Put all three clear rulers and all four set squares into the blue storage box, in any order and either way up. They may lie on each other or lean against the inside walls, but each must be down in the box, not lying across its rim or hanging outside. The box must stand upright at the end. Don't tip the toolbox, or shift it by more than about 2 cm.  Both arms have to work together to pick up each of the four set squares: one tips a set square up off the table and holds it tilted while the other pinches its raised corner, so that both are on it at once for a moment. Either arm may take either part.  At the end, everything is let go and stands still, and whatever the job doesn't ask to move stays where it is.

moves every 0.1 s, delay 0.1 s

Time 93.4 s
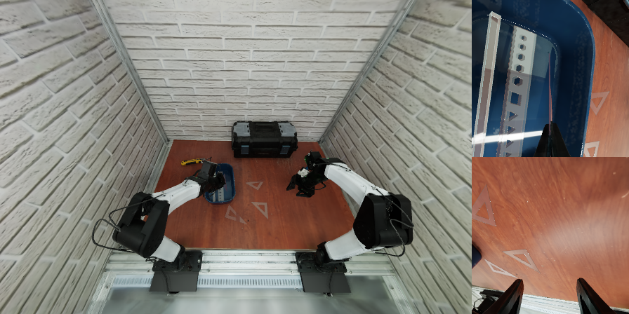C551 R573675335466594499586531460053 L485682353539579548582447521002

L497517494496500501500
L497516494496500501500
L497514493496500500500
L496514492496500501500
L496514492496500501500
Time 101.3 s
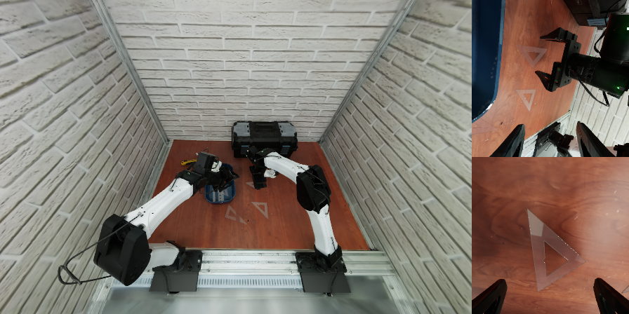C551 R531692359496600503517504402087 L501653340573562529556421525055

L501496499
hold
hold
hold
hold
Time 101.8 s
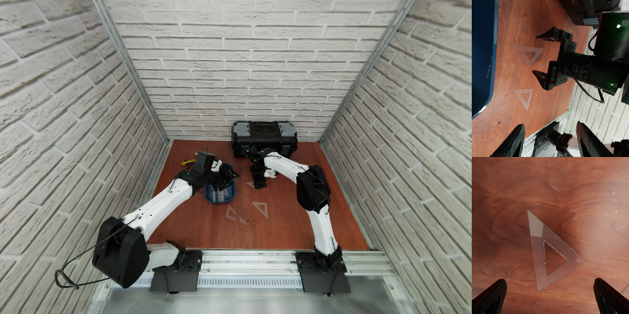C551 R531691359496600503517504402087 L501652339574561530556420524055

hold
R501503500499499499500
R502506499499499498500
R503508498499499497500
R504510496498499496500
R504511496498498496500
R504511495497498496500
R504511496497498497500
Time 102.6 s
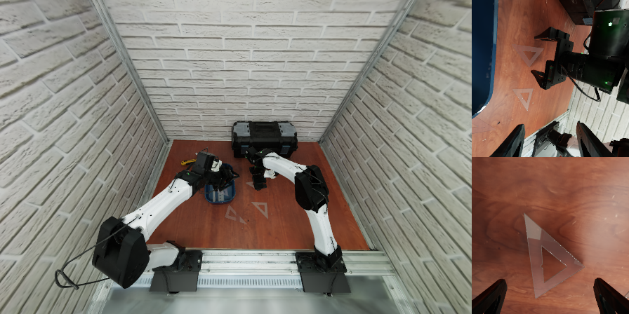C551 R532694359500600502518502402087 L501652339574561529556420524055

R504510496497499497500
R503508497
R502508498
R502509498498499499500
R502511497498499498500
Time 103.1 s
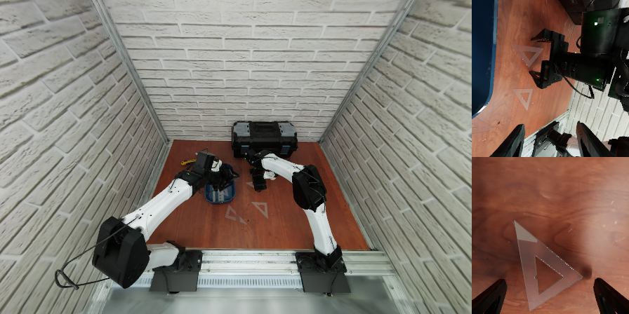C551 R533697358502600500518499402087 L501652339574561530556420524055

R502512496497499498500
R502512496497499498500
R503511497497499498500
R503513496497499498500
R503516495496499498500
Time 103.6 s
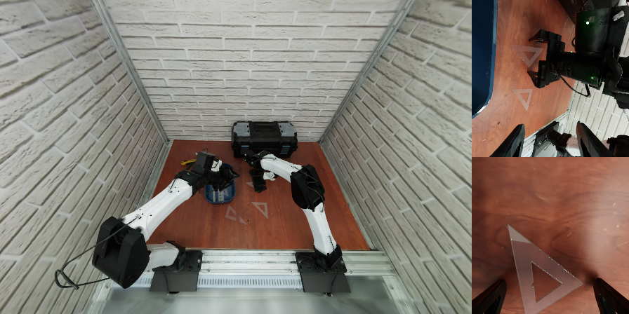C551 R533698357504600498518497402087 L501651339574560530556420524055

R500500500500500500500
hold
hold
hold
R502506497498500499495
R503511495497500498495
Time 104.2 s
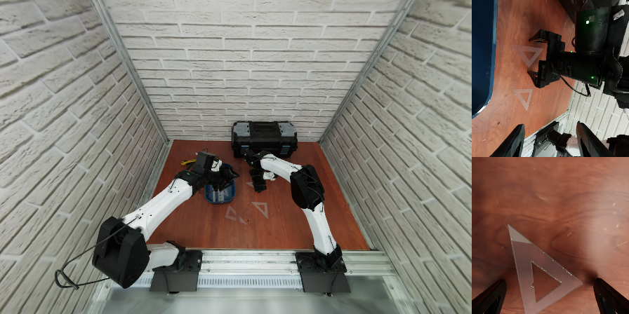C551 R533698357504600498518497402086 L501651339574560530556420524055

R504514493496500498490
R505516492495500498490
R506519489494500497490
R507521486493500497490
R508523483491500496490
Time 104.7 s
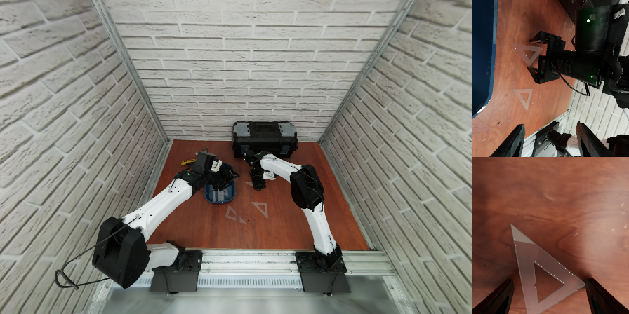C551 R533699358504600500518499402070 L501651339574560530556420524055

R508526482491500496490
R509526482490500496490
R509526482490500496491
R509526482490500496495
R509526482490500496495
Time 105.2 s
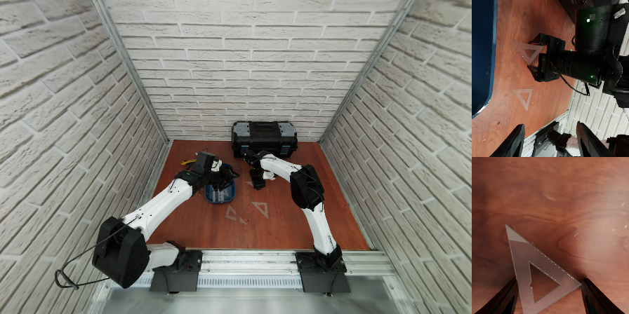C551 R533699359504600500518499402062 L501651339574560530556420524055

R509526482491500496495
R509526482490500496505
R509526482490500496500
R509526482490500496500
R509526482491500496500
R509526482491500496500
R509526482490500496500
R505514490495500498500
R500502499500500500500
R500501500
R500498500500500501500
R500495500
R500489500501498504500 L504504502
R500482500502497506500 L509508504
R501477498503494511500 L518519508
R503473498504491515500 L525530513
R501473500504491515500 L521534514498497502500
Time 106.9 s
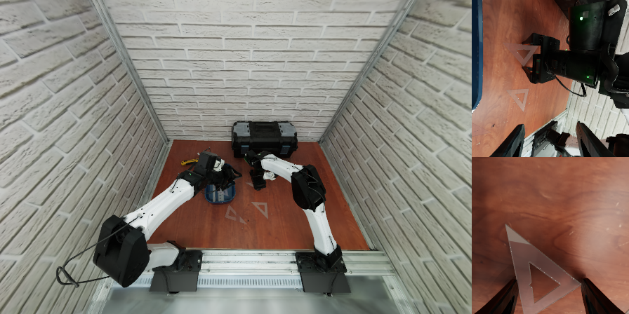C551 R533697357501600499521499402062 L506651340576558529554419521056

R502477504504490516500 L520539516497495503500
R502483503503489517500 L521539517498495502500
R503486498502487517500 L525545518498495502500
R501486500503489515500 L518539514498495503500
R500483502503487517500 L517537514499495503500
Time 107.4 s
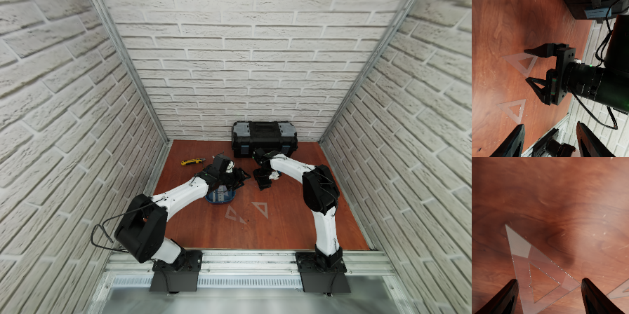C551 R536694355487599498531502405062 L517662344576559528555419522056

R501483501503485519500 L519536516500495502500
R502484500502486518500 L517534515500496502500
R506485498501484520500 L514531513499496502500
R505485498500482522500 L511521514501496502500
R507487496498480524500 L508513513502496501500
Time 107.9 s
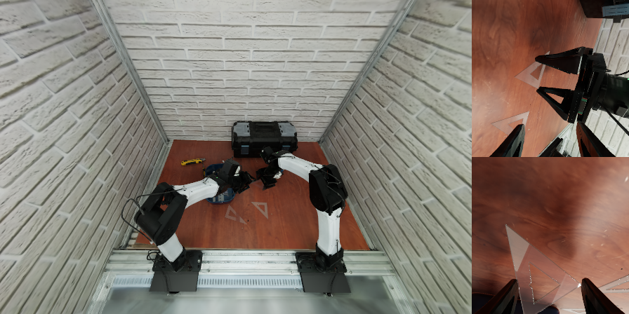C551 R538692355471596493543507410062 L524672346575560528555420524056

R508488495497479524500 L504512510501496502500
R506491493496481521500 L499512507500497502500
R502494493496483519500 L498513506499497503500
R499495493497488514500 L497513505499497503500
R498495494498492511500 L497514505498497503500
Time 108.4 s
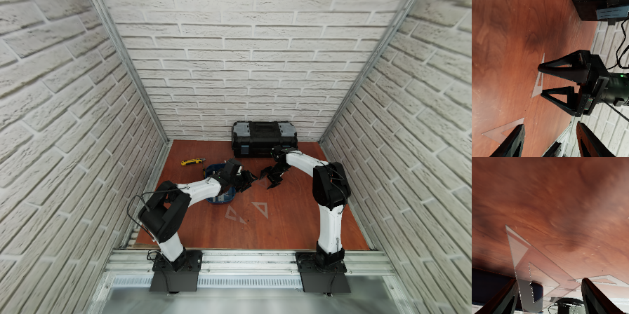C551 R543691355455587482557513419062 L526672348575558530554419522056

R498494497499495508500 L497514505498497503500
R498494499500497507500 L497514504498497503500
R499495501500499506500 L500517506498497503500
R499496501499499505500 L503519507498498503500
R500496501499500505500 L510524509499498503500
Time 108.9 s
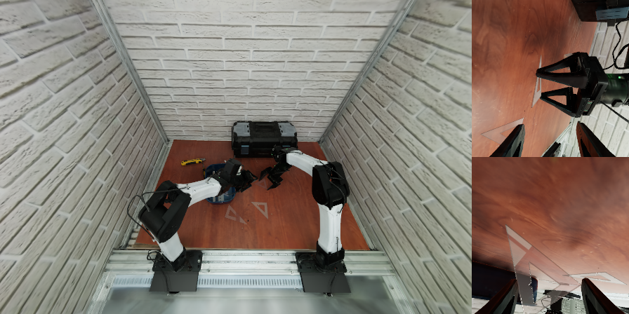C551 R542690353452585479561514422062 L526672348575558530554419523056

R500496501499500505500 L514527510499498503500
R500497500500500505500 L512525509499497503500
R500497501500500505500 L510523510499497503500
R500497500500500505500 L507520510499497503500
R500497500500500505500 L507520511499497502500
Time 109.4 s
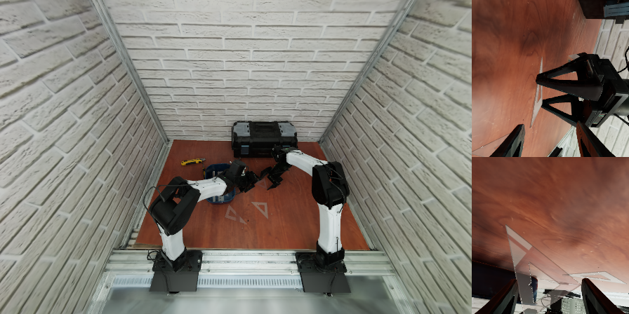C551 R542690353452585478561514422062 L532677350575559529554419523056

R500497501500500505500 L505521508499497503500
R500497501500500505500 L504521506499497503500
R500497501500500505500 L503520506499497503500
R500497501500500505500 L504519507499497503500
R500497501500500505500 L504520508499497503500
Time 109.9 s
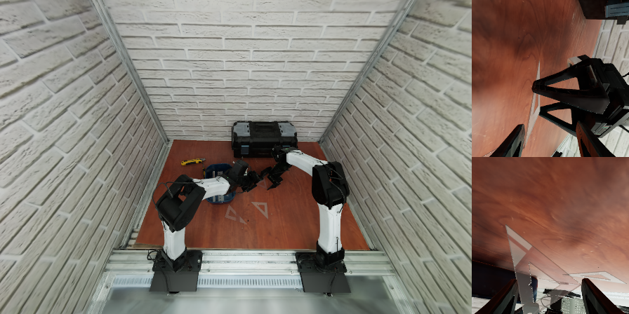C551 R542690354452585478561515422062 L535679352575558530554419522056

R500498500500500504500 L502519506499497503500
L500519504498497503500
L498517504498497503500
L497517504498497503500
L497517504499497503500
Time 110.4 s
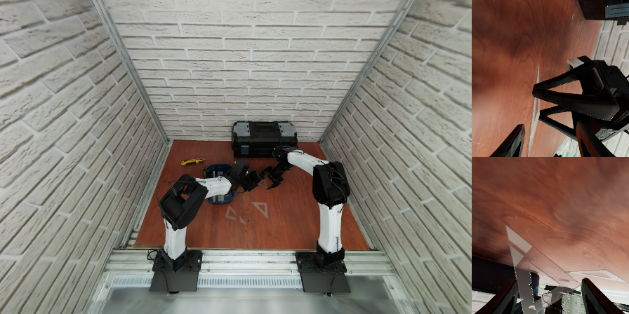C551 R542689354449583478560517422062 L536679353576558530554419523056

L497517503499498504500
L497518503498498504500
L497518503498498504500
L497519502498498504500
L496520502498498504500
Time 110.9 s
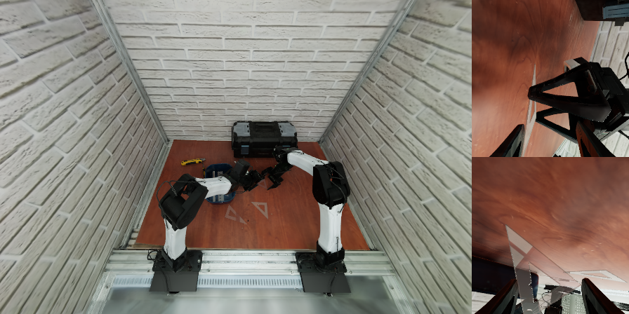C551 R542690353449583478560517422062 L537679353576557531553418522056

L496520502498498504500
L496520502498498504500
L496520502498498504500
L496519502498498504500
L496517501498498504500
L497510501499498502500
L497505501
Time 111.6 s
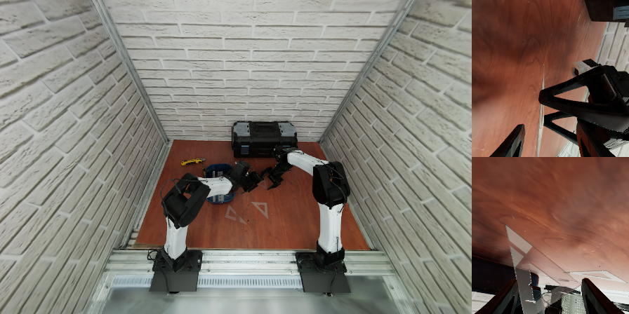C551 R542690354448583478560517422062 L536682353574560530555420524056

L498505501
L498505500
L498505500
L498505500
L498505500
L498505500
L498505500
L498505499
L498505499
L498504499
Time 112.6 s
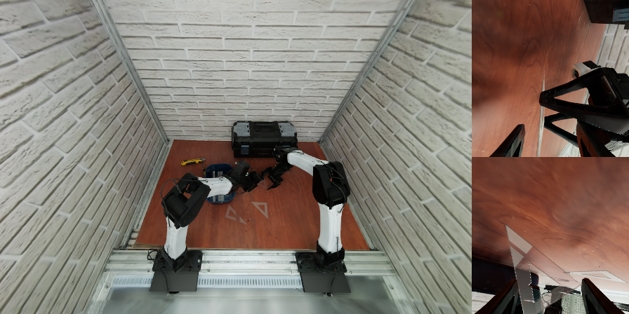C551 R542690354448583478560517422062 L536683354574560531555420524056

L498504499
L498504498499500501495
L498504498499500501495
L498504498499500501490
L498504498499500501490
L498504498499500501490
L498504498499500501490
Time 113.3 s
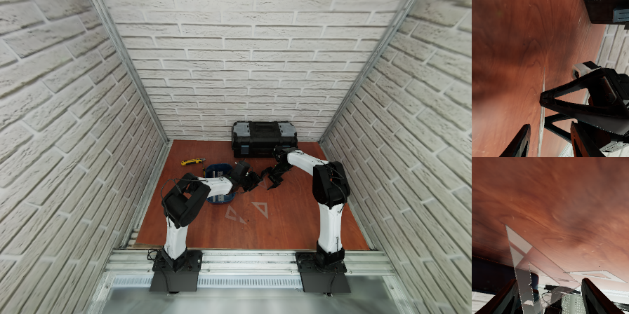C551 R542690354448583478560517422062 L536683354574560531555420524042

L499503498499500501490
L499503498499500501490
L499503498499500501490
L499503498499500501490
L499503498499500501490
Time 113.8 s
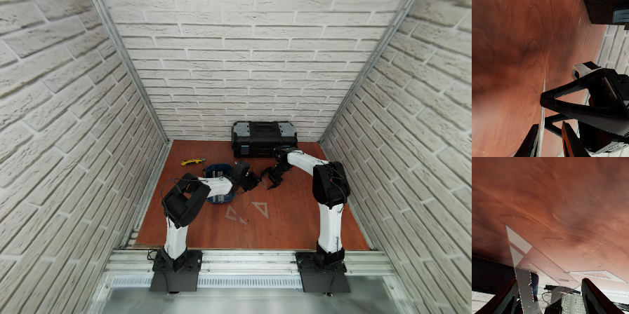C551 R542690354448583478560517422062 L536683354574560532555420524024

L499503498499500501490
L499503498499501501491
L500501499500501500493
L500500499500501500495
L501498500501501499495
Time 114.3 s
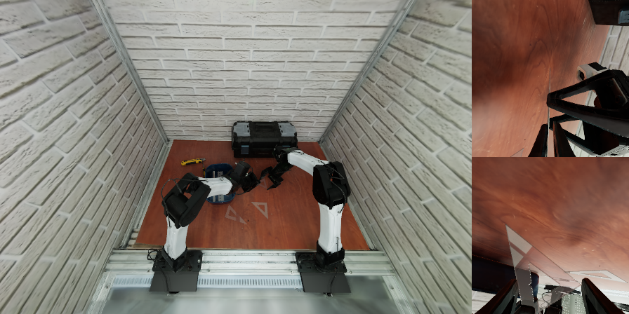C551 R542690354448583478560517422062 L535684353572562531556421526006

L502497500
L502496500
L502496500
L502496500
L502497500
L502497500
L502497500
L502497500
L502497500
L501497500
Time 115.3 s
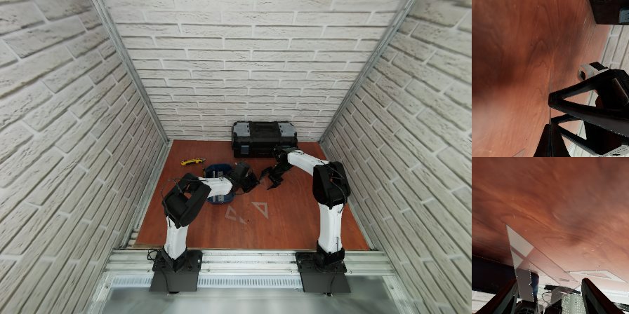C551 R542690354448583478560517422062 L535684353572562531556421525002

R501499500500500500521 L501497500
R501498501500500500521 L501497500
R504492502500500500514 L501498500
R508485503 L501497500
R511478505 L499492500
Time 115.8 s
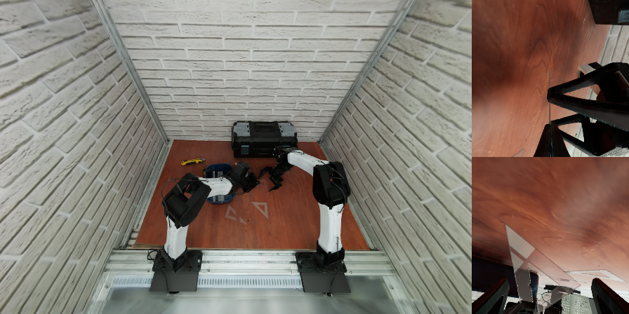C551 R542689353449583478560516422083 L535684353573561531556421525002

R513473508 L498488499
R510476507 L488477498500499501500
R507482503 L479467498501497502500
R504490500 L468460499502495503500
R502494500 L460458502504493504500
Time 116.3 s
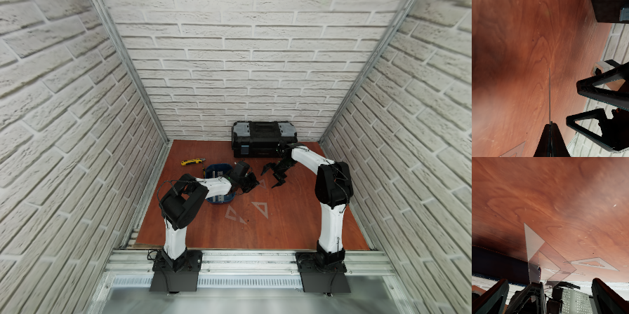C551 R546683355448583478560517422083 L534681352572562530557422526002

R502494501 L454466505504492506500
R502494503 L450476504504491509500
R502494503 L449481503503491510500
R501495504 L447482503504490510500
R501495504 L458485503504492509500
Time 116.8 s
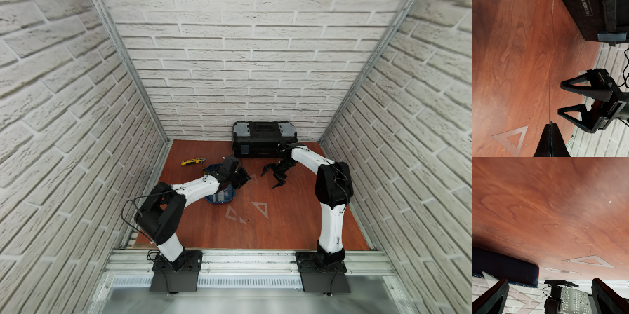C551 R546683354449583477560516422083 L519670353566564539558423529002

R501494504 L457486503504492509500
R501494504 L455486502504492509500
R501495504 L448485502504490510500
R501495504 L457485502504492509500
R501494504 L457488502504492509500
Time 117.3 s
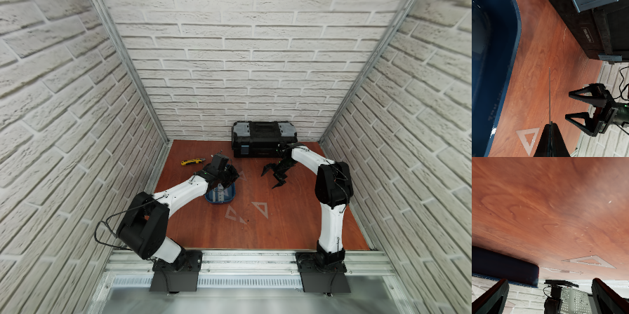C551 R546683354449583477560516422083 L504665354556568548560427533002

R501495504 L454494501504492510500
R501495504 L447496501504490511500
R501495504 L446501502504490511500
R501494504 L449505502505491510500
R501495504 L461517501504493509500
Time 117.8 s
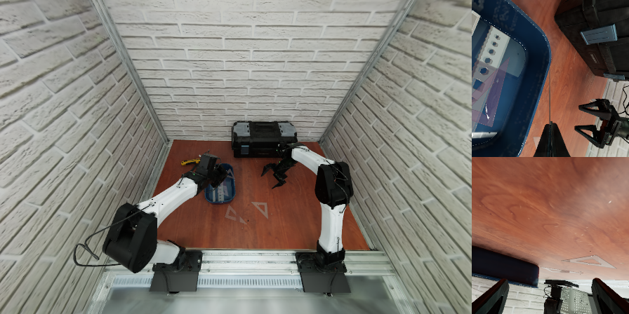C551 R546683354449583477560516422083 L489665355545571555562431537002

R501495504 L472524501504496507500
R502496503 L485512504505498504500
R502496503 L490510507506499503500
R502497503 L493510510506499502500
R501496503 L493516508505498502500
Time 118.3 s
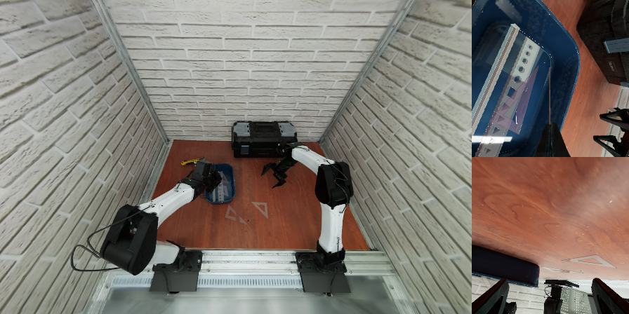C551 R546683355448583477560516422083 L482674354539572557564434539002

R501497503 L492515506503498503500
R501496503 L493509507504498502500
R501497503 L494504509505498502500
R501497503 L493505508504499502500
R501497503 L493506506503499502500
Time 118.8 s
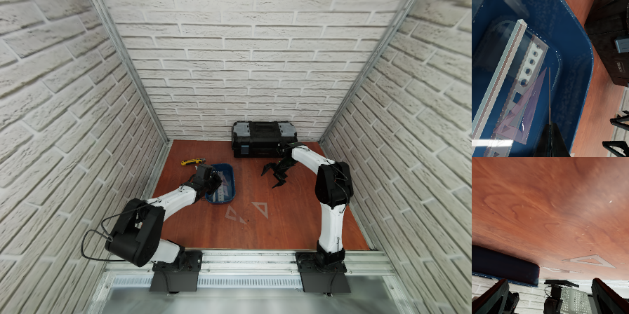C551 R546682355448583477560516422083 L481680354539572557564434539002

R501497503 L493506505503499502500
R501497503 L493505505503499502500
R501497502 L493505505503499502500
R501498501 L493503505502499502500
L493501505502499502500
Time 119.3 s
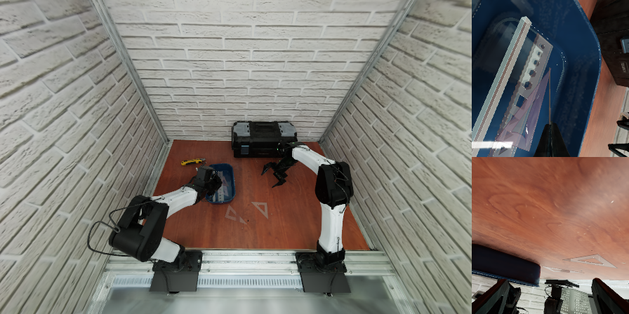C551 R546682355448583478560517422083 L481684354539572558564434539002

L493499505502499502500
L493498505502499502500
L493499504502499502500
L493499504502499502500
L493499504502499502500
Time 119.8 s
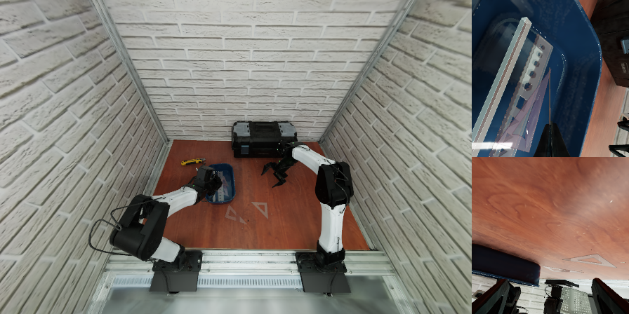C551 R546682355448583478560517422083 L481684355539571558564434538002

L493499503501499503500
L493500503501499503500
L493500503501499503500
L493500503501499503500
L493500503501499503500
L493500503501499503500
L493500503
L494500502
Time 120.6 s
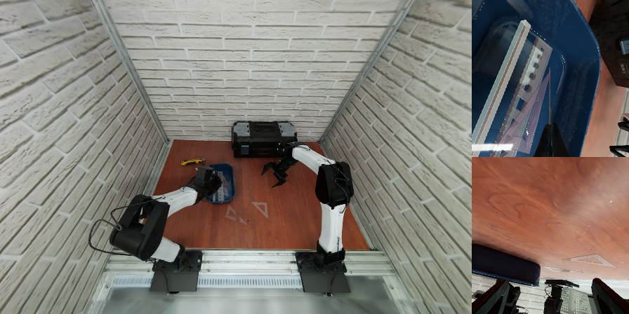C551 R546682355448583478560517422083 L481684355538571559565434538002

L497500501
hold
hold
R500500498501498499495
R500500496502496498495
R499499492504492495490
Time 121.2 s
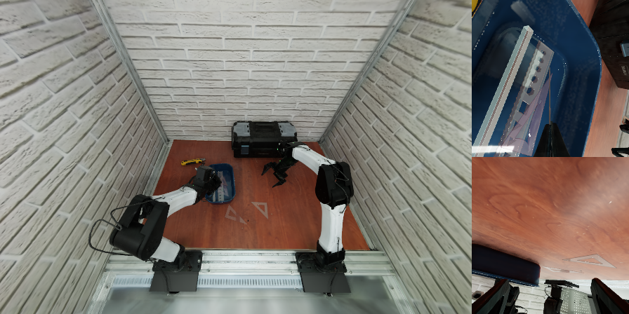C551 R546682355449583478561517422080 L480684355537571560565434538002

R499499486505488493490
R498500481507483490490
R496501475508479488490
R496504471508477487490
R499506470508476486492
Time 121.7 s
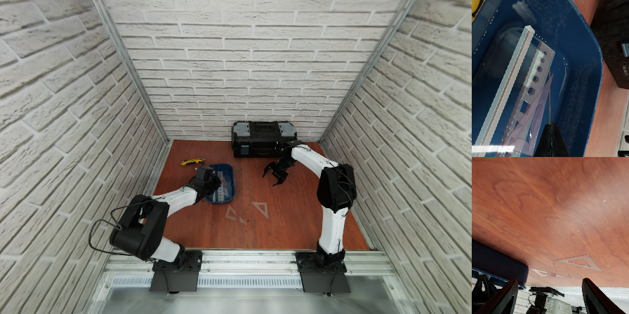C551 R546678352460589481574519435062 L480684355537572559566435538002

R501506472509476485500
R502506473509476485500
R502506475510476485500
R502506476510477485500
R502506478510477485500
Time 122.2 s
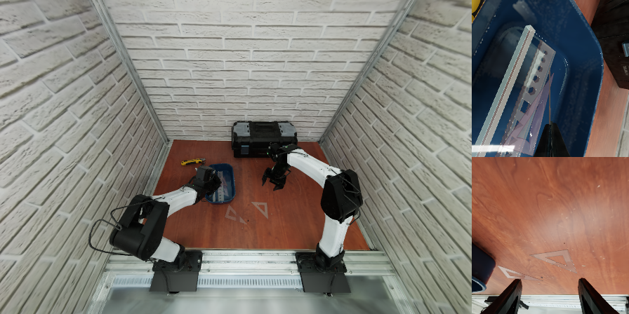C551 R544677342480597483592513462056 L480684355537572559566435538002

R502506480511477485500
R501506482512477485500
R501506482512477485500
R501505483513477485500
R501505484513477485500
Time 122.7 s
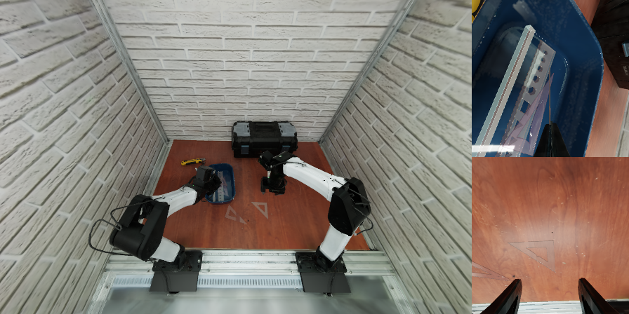C551 R543675333500600493600500491056 L480684355537572559566435538002

R501505484513477486500
R501504485513477486500
R501504485513477485500
R501503486513478485500
R500503486514478485500
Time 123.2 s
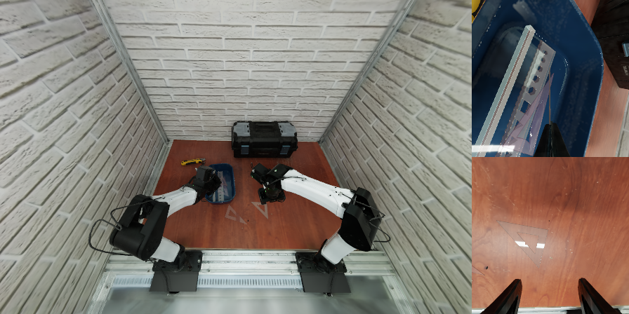C551 R543674324515598510597484520056 L480684355537572559566435538002

R501503486514478485500
R501503486514478486500 L500498501500500499533
R500502487514478486500 L500499501500500499533
R500501487514478486500 L500499500500500500521
R499501487515478486500
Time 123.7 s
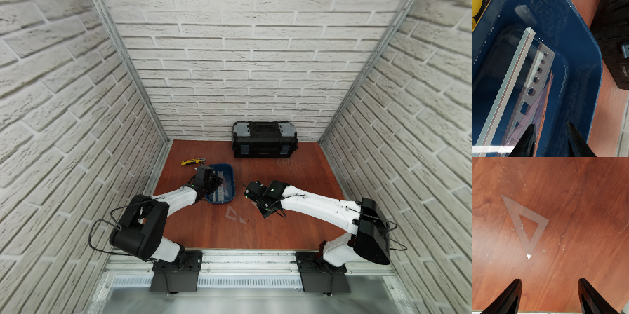C551 R542673316524593529583465544056 L479684356537572560565435538033

R500501487515478486500 L500497497
R500500487515478486500 L499495495
R499499487515479486500 L498486488
R499499487516479486500 L497477483500500500500
R500499487516479486500 L507471477497500502500
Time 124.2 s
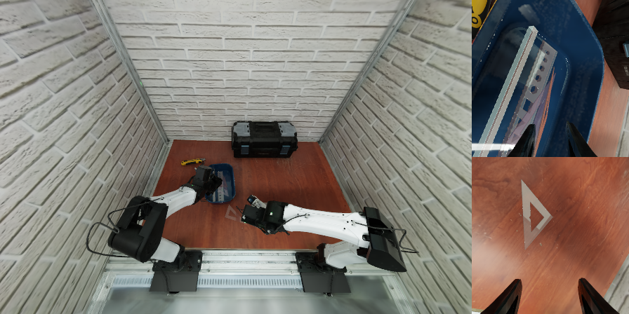C551 R540671307525583550560447559056 L479682354536572559566435539034

R501498487516479486500 L517474472492499504500
R502498493512485489500 L517486477491499503500
R502498494511487490500 L522493477488498504500
R503499495511488490500 L524499477485496506500
R503500491511486489500 L533496478484495507500
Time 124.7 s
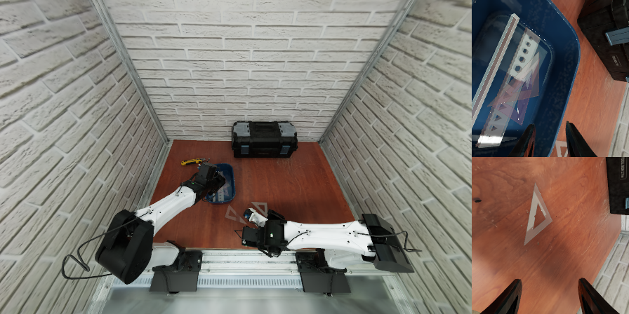C551 R538670302520573565540433563056 L485672349535576556568439540034

R504501493509489491500 L526501482487496506500
R504500494509489491500 L521508481485494507540
R504499493510489491500 L522513478483494509540
R503499491511486489500 L531510479483494509536
R503500494510489491500 L525508480487496507515
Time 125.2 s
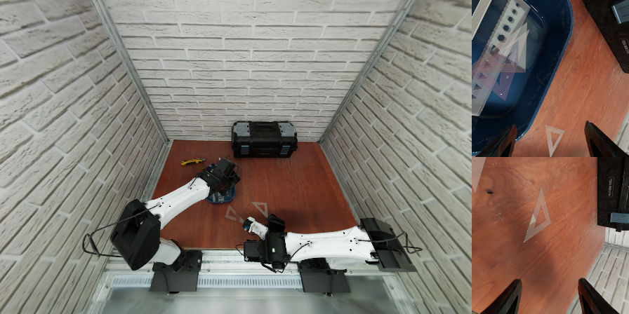C551 R538669297515567573524426563056 L500669344529584545572450548076

R504500494510489490500 L521513480486495508508
R503499493510488490500 L521519479485494509500
R503499490511485489500 L530522479484494510500
R504501494510489490500 L521519479487496508500
R504500495510489490500 L518522479487496508500
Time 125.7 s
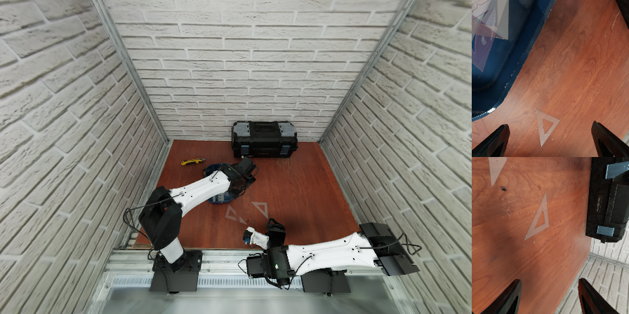C551 R537668293509560579509420559056 L514671340523591534574461555087

R503499494511488490500 L517525479487495509500
R502500491512486489500 L526529480486495509500
R503501493510488490500 L521527479488496508500
R503501495510489490500 L519528477488497508500
R503501495511489489500 L519527478487496508500
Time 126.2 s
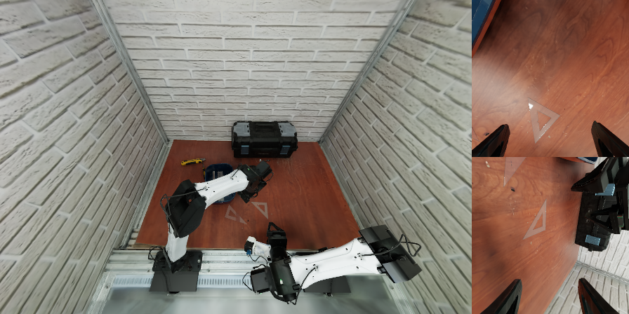C551 R536667289501554584496416554056 L525678336516596524575473560087

R502501493511488489500 L524528479486496508500
R502501494510489490500 L519527477487497508500
R503502497510491491500 L512525476487497508500
R503502499509493492500 L507522477488497508500
R503502499508493492500 L507519479489498507500
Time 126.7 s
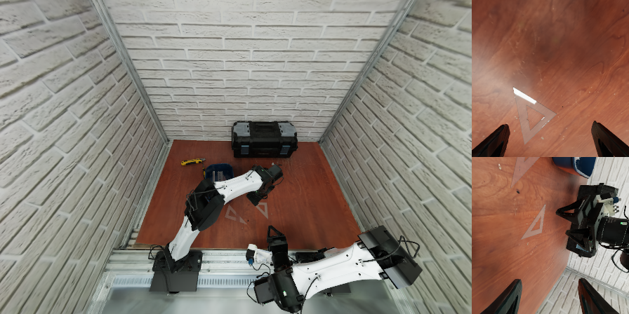C551 R536667286495549587486414548056 L535685334511598515575482564087

R503502499508494492500 L506519479490498506500
R504503499508494493500 L503518479491499506500
R504503500507495493500 L502516480491498506500
R504503501507496494500 L500514482492498506500
R503503501507496494500 L500514482492498506500
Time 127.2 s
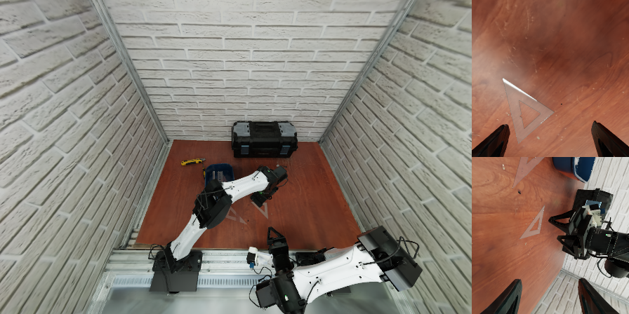C551 R536666285492547588482413546056 L539688333509599511575486565087

R503503501506496494500 L499515481492499506500
R503503501506497494500 L500516481492499506500
R503504501506497494500 L499515481493499506500
R503504501506497495500 L497513482493499506500
R503503501506497495500 L495511483494499505500
